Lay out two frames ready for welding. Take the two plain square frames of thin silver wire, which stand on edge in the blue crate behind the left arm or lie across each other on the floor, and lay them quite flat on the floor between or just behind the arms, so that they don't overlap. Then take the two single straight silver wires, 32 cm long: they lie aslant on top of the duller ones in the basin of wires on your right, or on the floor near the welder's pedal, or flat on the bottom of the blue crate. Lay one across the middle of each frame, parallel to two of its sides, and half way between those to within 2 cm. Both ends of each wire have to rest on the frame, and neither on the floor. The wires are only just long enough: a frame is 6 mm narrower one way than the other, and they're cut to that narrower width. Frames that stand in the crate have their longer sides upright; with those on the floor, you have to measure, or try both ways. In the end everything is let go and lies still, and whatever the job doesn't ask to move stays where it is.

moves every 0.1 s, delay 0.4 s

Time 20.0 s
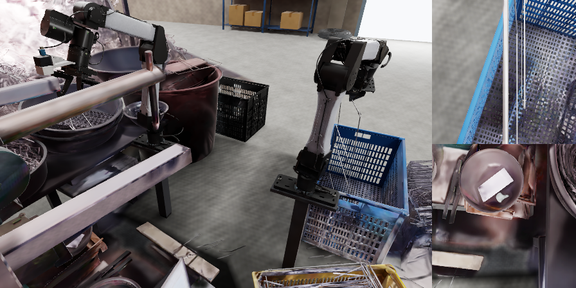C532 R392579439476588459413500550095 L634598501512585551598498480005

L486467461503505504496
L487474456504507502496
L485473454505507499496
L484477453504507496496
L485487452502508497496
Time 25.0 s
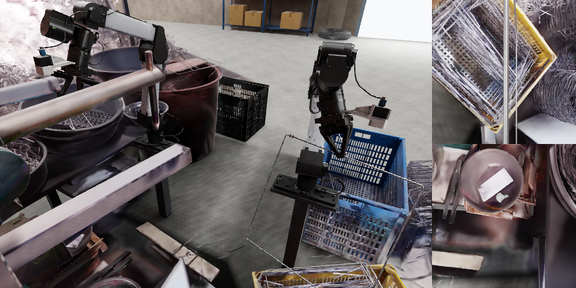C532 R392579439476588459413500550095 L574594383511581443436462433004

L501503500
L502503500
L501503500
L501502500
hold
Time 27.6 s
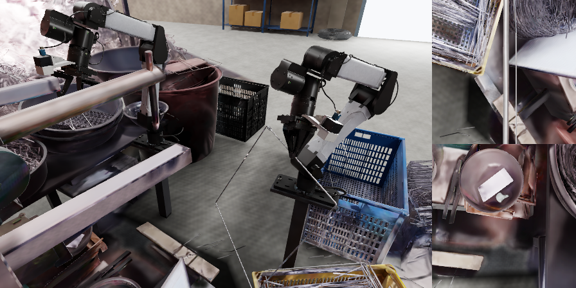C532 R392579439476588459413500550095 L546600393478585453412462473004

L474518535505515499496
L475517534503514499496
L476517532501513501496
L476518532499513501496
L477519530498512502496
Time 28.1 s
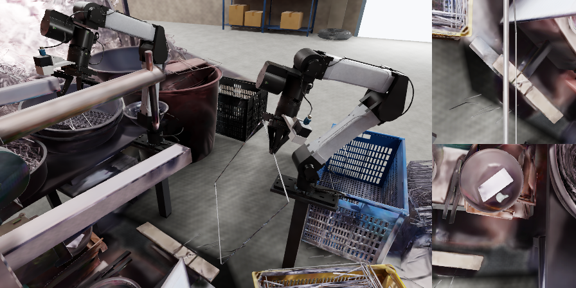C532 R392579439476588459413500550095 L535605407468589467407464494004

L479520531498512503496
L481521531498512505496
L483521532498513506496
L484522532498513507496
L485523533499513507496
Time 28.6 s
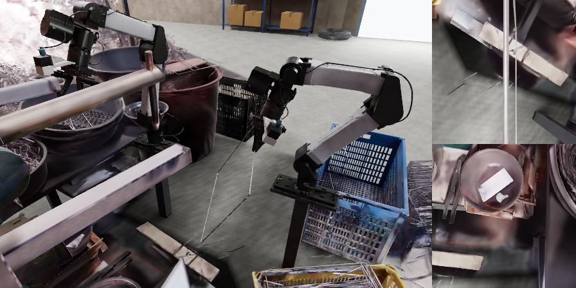C532 R392579439476588459413500550095 L526613421460588475408463515004

L485523533499513507496
L487523534501513507496
L488524535501514508496
L490524535502514508496
L491524536502515507496
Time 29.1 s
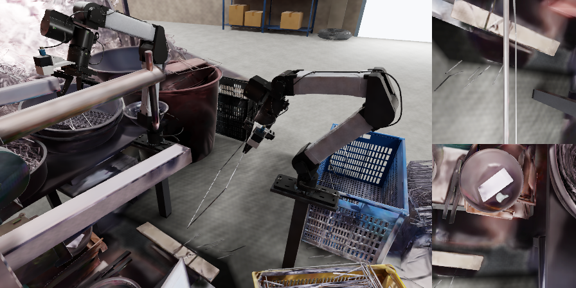C532 R392579439476588459413500550095 L522623435450585483416457534004

L491523537502516507496
L491523537502516507496
L492523539502517506496
L493523540503518505496
L493522541503518505496
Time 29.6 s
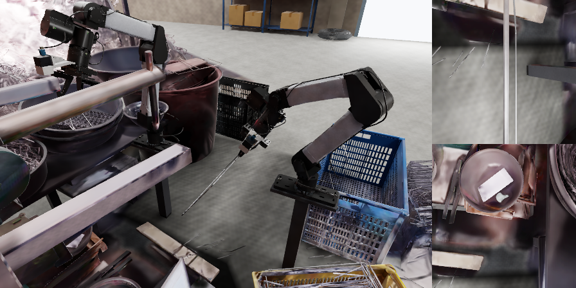C532 R392579439476588459413500550095 L520635448443582495427452548004

L495523543504519504496
L496523546504520503496
L497522546505520503496
L496522547505520503496
L497522546506520503496
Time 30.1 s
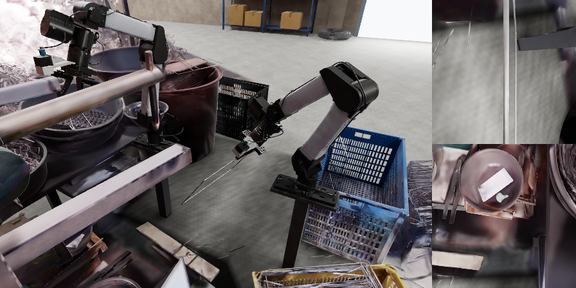C532 R392579439476588459413500550095 L519647460440579507440449562004

L497523547506521503496
L498523547506522503496
L498522548506522503496
L498521549507522504496
L498519552508522504496
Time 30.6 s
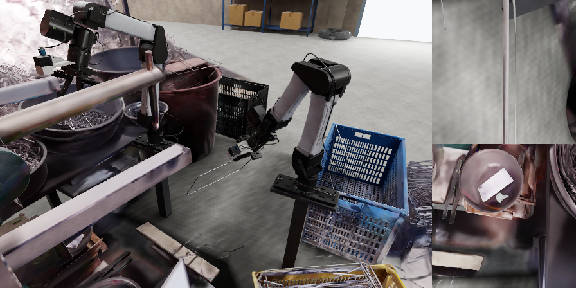C532 R392579439476588459413500550095 L518660475443579523457447573004

L497517555509523504496
L497517555510523504496
L498518553510523504496
L501520551510523503496
L502521550510524503496
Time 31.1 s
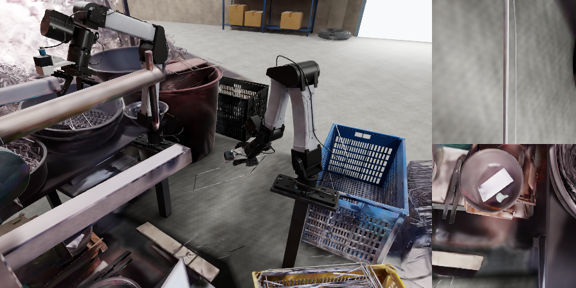C532 R392579439476588459413500550095 L519671486448578535472446580004

L503521549510524503496
L504522548511524504496
L505522546511524504496
L506523544512524504496
L507523543512524504496
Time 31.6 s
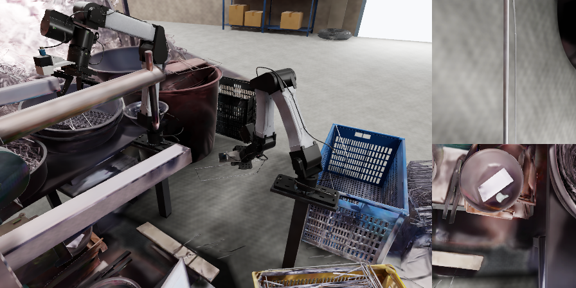C532 R392579439476588459413500550095 L518684503458574553494439579004

L508523541513524504496
L508524534512521504496
L508525527511518503496
L506526516507513503496
L505527509505510502496
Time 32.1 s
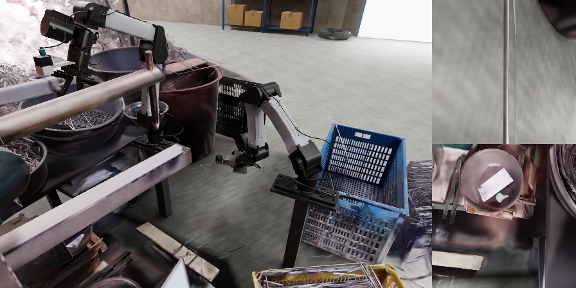C532 R392579439476588459413500550095 L519695515469567567512433573004

L503530500499507503496
L502535492493506503496
L502541483486505505496
L501549475480505507496
L501557468474504508496
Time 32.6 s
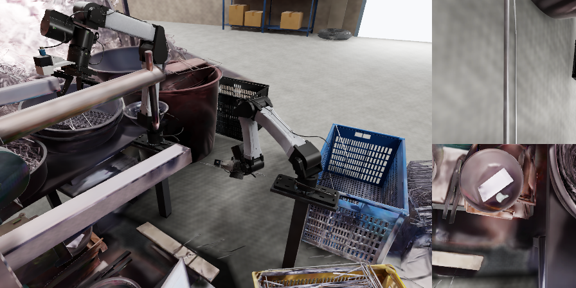C532 R392579439476588459413500550095 L519705523475560576523427565004

L501564462469504509496
L502569458466503509496
L504571456464503509495
L508560460470503505495
L510558460469503504495
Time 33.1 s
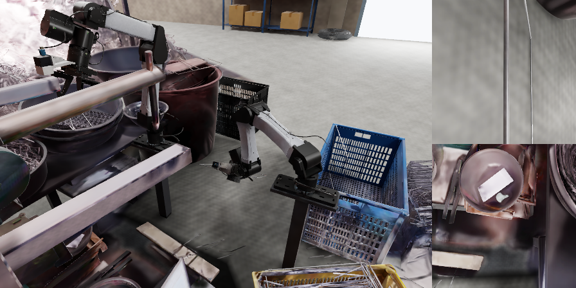C532 R392579439476588459413500550095 L516712522472564572528434570005

L511559461469503504495
L510566460466503505495
L512567459466502505495
L513555460471503503495
L513548461473503503495
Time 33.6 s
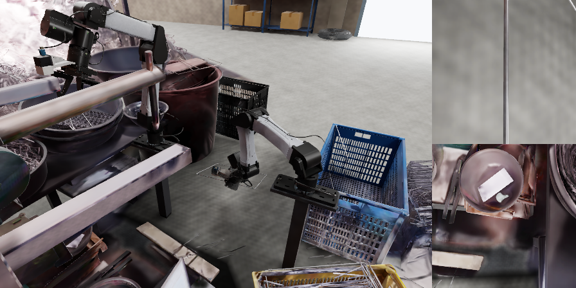C532 R392579439476588459413500550095 L512725518464574556534454582006

L512544464474503502495
L511544466475503502495
L512536467479503500495
L512532468481503500495
L512530469482503499495
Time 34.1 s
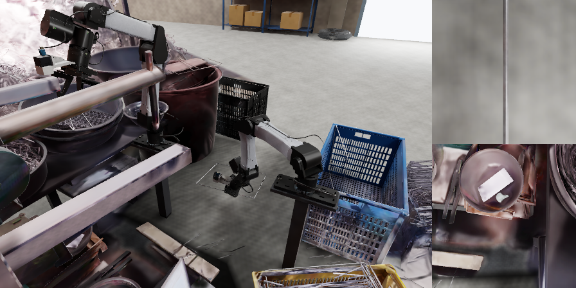C532 R392579439476588459413500550095 L512739515457582538536477590006

L512532470482503499495
L512530471483502499495
L512529471483502499496
L512529471484502499496
L512527471485502499496
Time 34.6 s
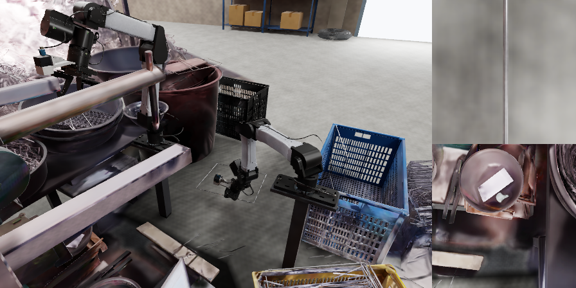C532 R392579439476588459413500550095 L512743513454583531536485592005

L512525472486502498496
L512523472486502498496
L512522473487503498496
L512521473488503498496
L512520474488503497496
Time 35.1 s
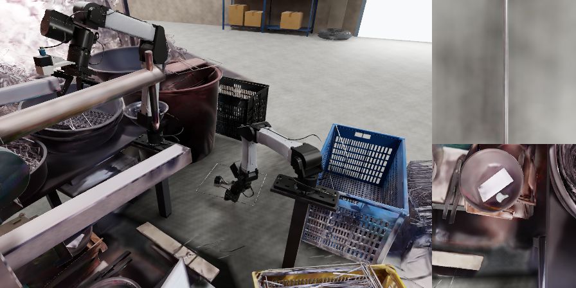C532 R392579439476588459413500550095 L512747513453584526536491593005

L512519474489503497496
L512519474489502497496
L512519475489502497496
L511518477490502497496
L509513482492502497496
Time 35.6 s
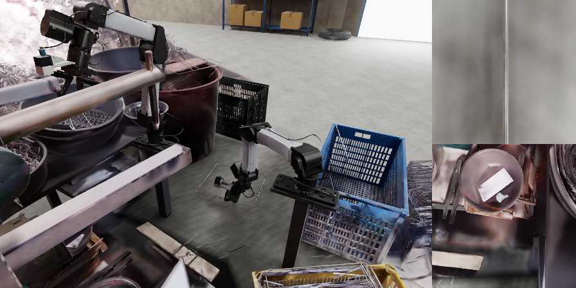C532 R392579439476588459413500550095 L512747512452584525536493593005

L507507490495502498496
L503501498
L501499503
L501499503
L500499504
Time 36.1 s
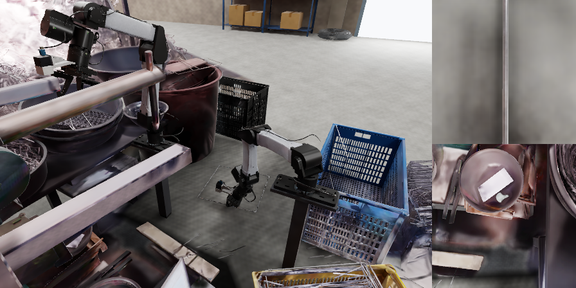C532 R392579439476588459413500550095 L514752505454587517538502593004

L500499503
L500499503
L501499503
L501499503
L500499503
L500499502
L499499502
L499499502
L499499502501500500532
L499499502501500500532
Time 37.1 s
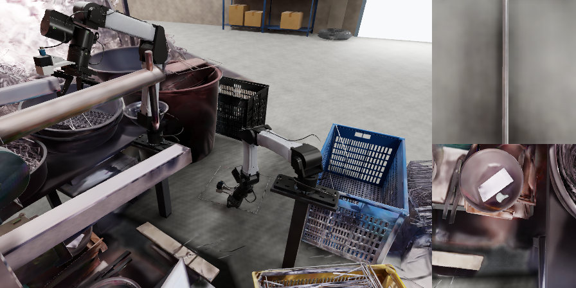C532 R392579439476588459413500550095 L515752505454587517539502592004

L499498502502499500522
L498498503
L497498503
L497497503502498501500
L494493508503498502500
L492489513504498502500
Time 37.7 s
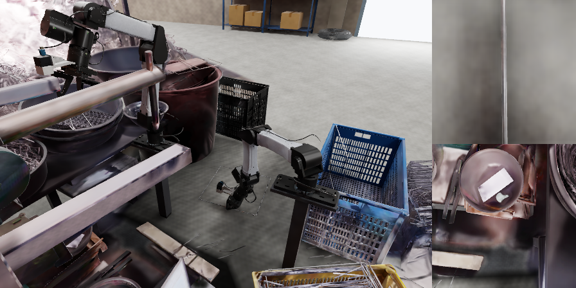C532 R392579439476588459413500550095 L516753505456588517540503592035

L490484518505499503500
L488480522506499503500
L488473522506499503500
L488467520505499503500
L489465515504498502500
L490468510502498501500
L491461498498496499500
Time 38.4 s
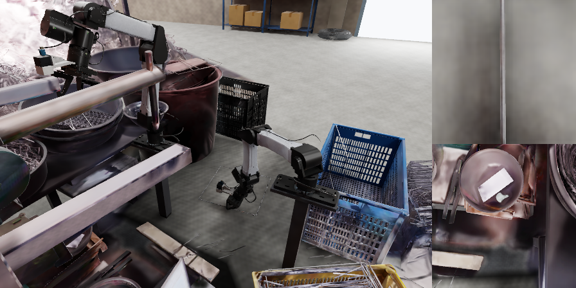C532 R392579439476588459413500550095 L515751506455588518539502592035

L492454487495494497500
L492442476492492496500
L489435472491491495500
L490432467491490495500
L494434463490490494500
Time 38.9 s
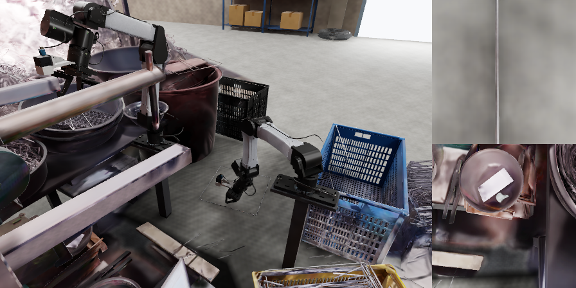C532 R392579439476588459413500550095 L515740505456589515539504592035

L498436458491491494500
L500438455491491493500
L501438454493491493500
L501438455494491493500
L503438455497491493500
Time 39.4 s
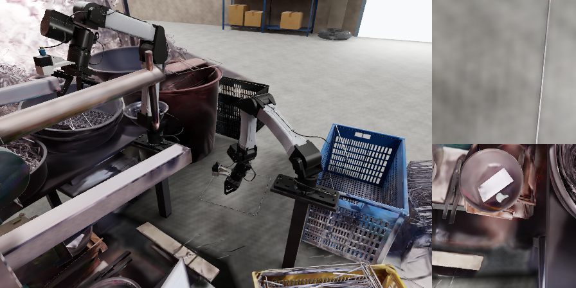C532 R392579439476588459413500550095 L512714493461592502529511595035

L505440454498492493500
L506447453500492493500
L507453453500492493500
L509464454501493492500
L510472455501493491500
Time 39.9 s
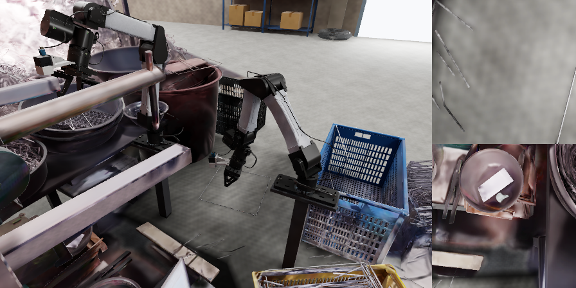C532 R392579439476588459413500550095 L511689477467594494518513598035

L510484469500496493500
L511487469501496493500
L511487467502495493500
L511485459504492494500
L508484457504490495500
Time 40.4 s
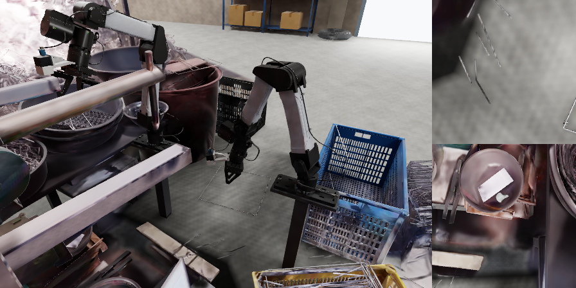C532 R392579439476588459413500550095 L512674460474596493505508600035

L511486459504491495500
L512487460504491495500
L514488460505490495500
L515489460505489496500
L516491463504489496500
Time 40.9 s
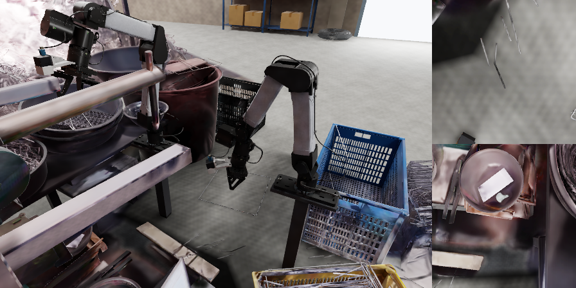C532 R392579439476588459413500550095 L514669445480598495493504600035

L516493469503490496500
L515494475503492497500
L511496485502496497500
L511497488502497498500
L509497489502497498500
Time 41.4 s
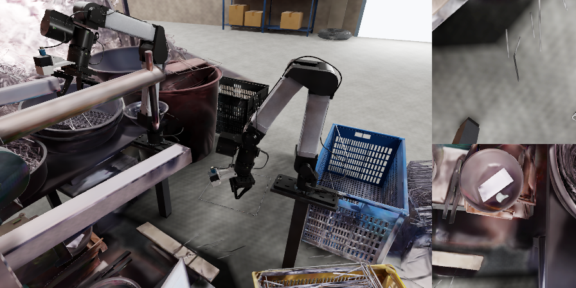C532 R392579439476588459413500550095 L518665429483598497474499596035

L509496487502496498500
L508496489501497499500
L508497492501498499500
L508498493501498499500
L507497493501498499500
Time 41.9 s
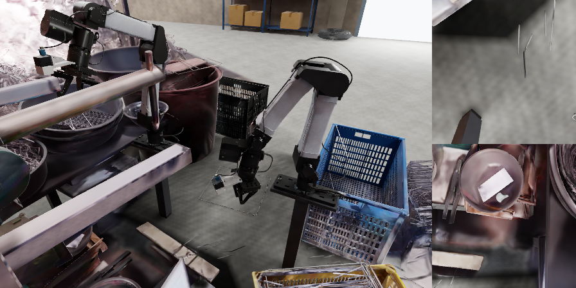C532 R392579439476588459413500550095 L520664422485599498466497594035

L507497492501497499500
L506497494
L506498496
L505499499
L504499499
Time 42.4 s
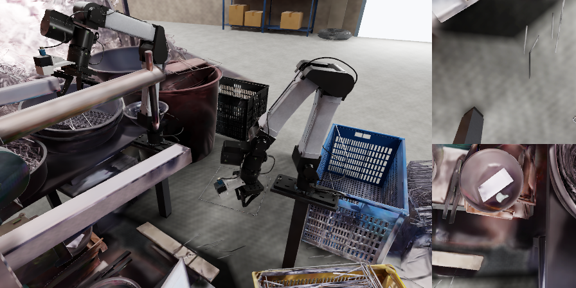C532 R392579439476588459413500550095 L522664419485599497462497592035

L504498499
L504498499
L503498500
L502499500
hold
